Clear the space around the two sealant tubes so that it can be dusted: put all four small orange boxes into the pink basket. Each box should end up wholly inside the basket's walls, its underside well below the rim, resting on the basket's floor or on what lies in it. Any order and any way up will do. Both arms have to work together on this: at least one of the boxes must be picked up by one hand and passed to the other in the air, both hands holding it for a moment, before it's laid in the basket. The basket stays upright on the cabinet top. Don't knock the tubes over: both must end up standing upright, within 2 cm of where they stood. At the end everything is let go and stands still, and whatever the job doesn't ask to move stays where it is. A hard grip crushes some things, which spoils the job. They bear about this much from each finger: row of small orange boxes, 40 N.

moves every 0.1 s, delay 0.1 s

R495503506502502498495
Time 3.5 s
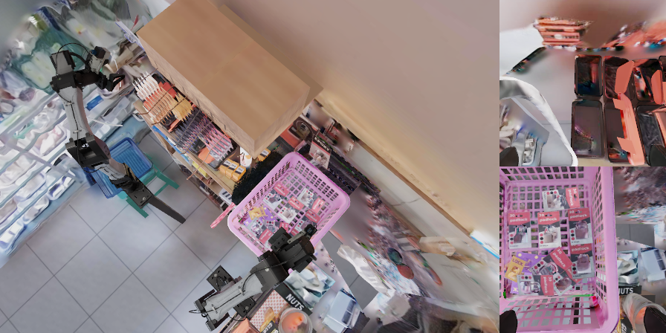C574 R536797271535587535571501429093 L371798435558554561572500431092

R490507512503504496495
R473512522506503494492
R459514527508503492492
R450517530509503492492
R450519530510504493492
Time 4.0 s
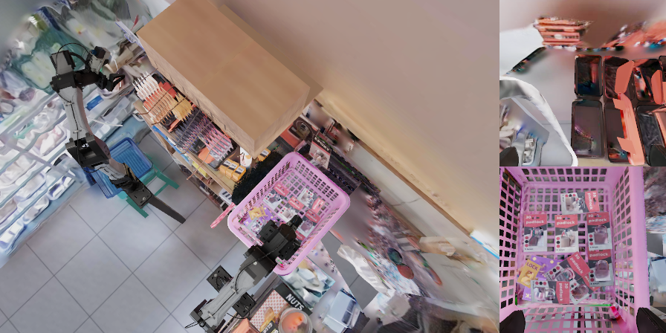C574 R526804281537583542574501433080 L371798435558554561572500431092

R450522531510505494492
R451523532510505495492
R450523534511505495492
R449523536512504494492
R448526539512503494492
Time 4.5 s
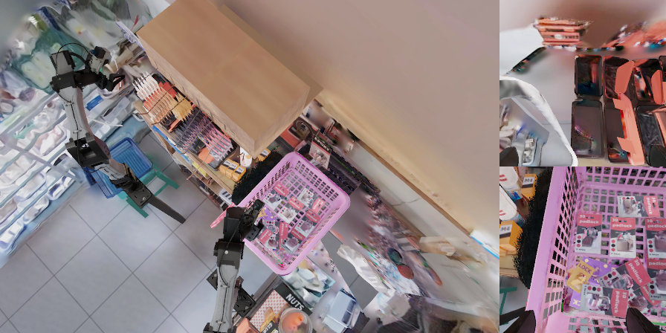C574 R499816298537575554581503441065 L371798435558554561572500431092

R449530541510502495492
R454535543508502495492
R458537545508502495492
R466543547505502493492
R472546548503502493492
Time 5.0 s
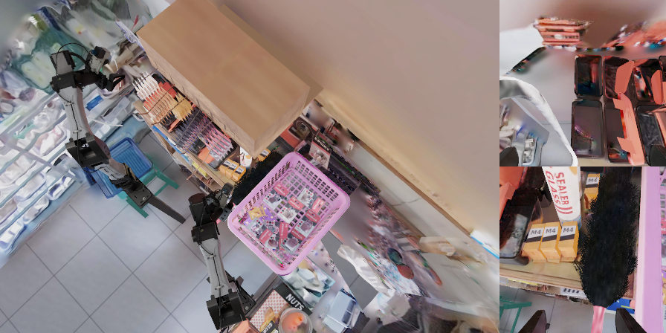C574 R475832319536567565584506447050 L371798435558554561572500431092

R479545546502502493492
R481539545502501493492
R487525537503501495493
R492515530503500497500
R496501519504500498500
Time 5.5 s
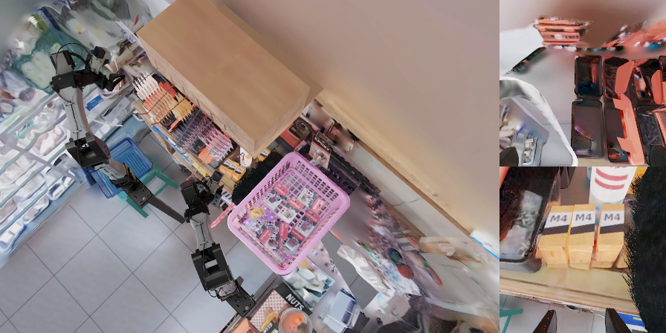C574 R467856335541566563584499446036 L371798435558554561572500431092

R498492515504500498500
R498487512504500498500
R498487512504500498500
R499488511504500498500
R499488510504500498500
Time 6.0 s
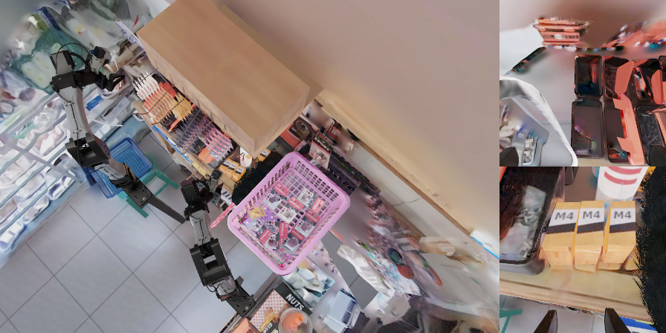C574 R466858337541566563585499447036 L371798435558554561572500431092

R500490508503500499500
R500494505
R500497503
hold
hold
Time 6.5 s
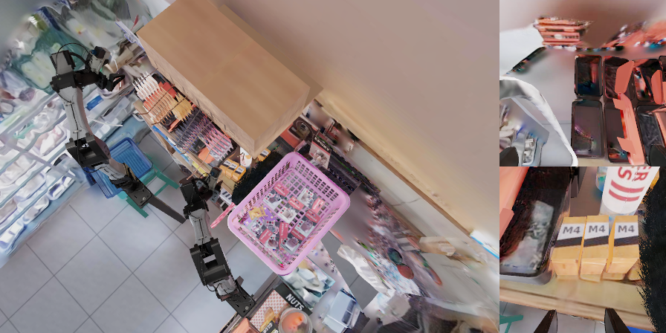C574 R466855339541564565585499447036 L371798435558554561572500431092

hold
R501501513499495501495
R503502526497490503495
R510505535495487503492
R513507536493486503492
R513509536493486503492
